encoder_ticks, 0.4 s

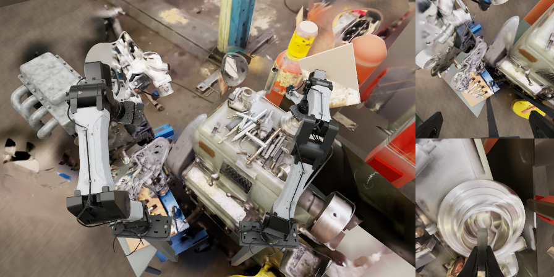R joints -17 129 116 -64 1 -45, 473 -374 106, 21 -8 -97, 45 -88 17, 10. L joints 13 78 97 -84 7 12, 277 273 313, 44 -2 -90, -2 -100 1, 95. Camera -177 -7 952, 52 2 -85, 6 -100 1
1858,3514,3362,1325,2063,1536,10,2193,2931,3154,1092,2123,2185,95

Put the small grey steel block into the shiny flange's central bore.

1842,3534,3400,1308,2042,1486,0,2193,2931,3154,1092,2123,2185,95
